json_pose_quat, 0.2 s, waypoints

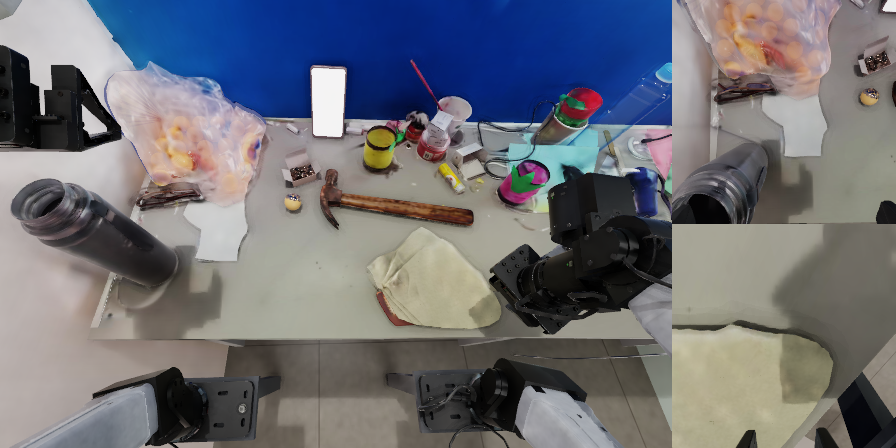R 146 -269 87, 9 -6 -99, -85 -53 -5, 32. L 268 271 327, 48 -2 -88, -2 -100 1, 95. Camera 53 9 542, 44 -3 -90, -3 -100 1
{"right": {"position": [0.146, -0.269, 0.087], "rotation": [0.002, 0.872, -0.486, 0.055], "gripper": 0.032}, "left": {"position": [0.268, 0.271, 0.327], "rotation": [0.006, 0.968, -0.007, 0.249], "gripper": 0.095}}

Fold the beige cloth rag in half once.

{"right": {"position": [0.137, -0.270, 0.075], "rotation": [0.002, 0.833, -0.553, 0.031]}}
